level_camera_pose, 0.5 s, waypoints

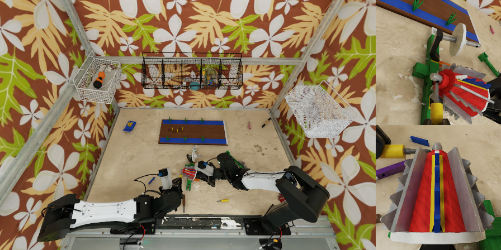R 55 805 321, -86 50 13, 17 2 99, 13. L -35 763 281, 38 43 82, 85 -52 -12, 10. Camera 874, 1 78 63, 100 -1 0
R514701330414550513517502599013 L491691320538543582585448488010

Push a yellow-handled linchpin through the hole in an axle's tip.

R514701332415550515518500598000 L492690322538543582585448488000
